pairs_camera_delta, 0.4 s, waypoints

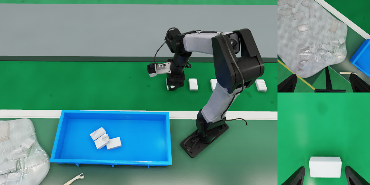R 138 -46 941, -13 53 84, 1 -84 54, 71. L -444 163 493, -27 17 95, 80 -51 32, 92. Camera 800, 0 -53 -85

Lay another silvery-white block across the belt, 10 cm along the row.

R: position x=-41 y=+0 z=-80 rotation rx=-3.7 ry=+11.6 rz=+15.8 grip=+1 | L: position x=+0 y=+0 z=+0
